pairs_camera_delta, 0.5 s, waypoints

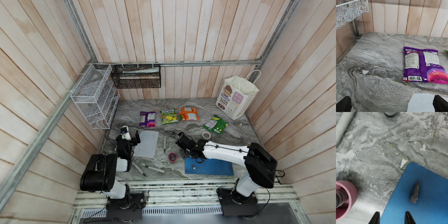R 110 244 873, -12 24 96, 91 -36 21, 29. L -255 140 916, -10 -59 80, 99 -13 2, 94. Camera 905, -2 -64 -76

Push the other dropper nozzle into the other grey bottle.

R: position x=+27 y=-8 z=+20 rotation rx=-27.7 ry=+13.4 rz=+6.9 grip=+1 | L: position x=+0 y=+0 z=+0
